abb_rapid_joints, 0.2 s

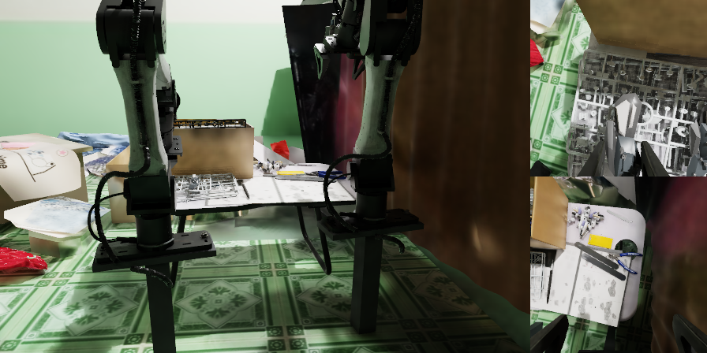R joints -14 78 98 -83 -7 -12, 281 -269 302, 49 1 -87, -1 -100 -1, 94. L joints -8 77 42 -25 -7 -6, 315 199 70, 50 6 -86, 1 -100 -6, 31. Camera -696 211 315, 93 -27 -26, -28 -96 -1
T_ROB_R: MoveAbsJ [-13.7,77.7,98.5,-82.7,-7.1,-11.6], vmax, fine, tool0;
T_ROB_R: g_MoveTo 94.0;
T_ROB_L: MoveAbsJ [-7.6,77.3,42.2,-25.4,-7.1,-5.6], vmax, fine, tool0;
T_ROB_L: g_MoveTo 31.2;

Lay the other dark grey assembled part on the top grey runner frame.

T_ROB_L: MoveAbsJ [-2.0,75.9,39.7,-19.3,2.3,5.7], vmax, fine, tool0;
T_ROB_L: g_MoveTo 13.0;
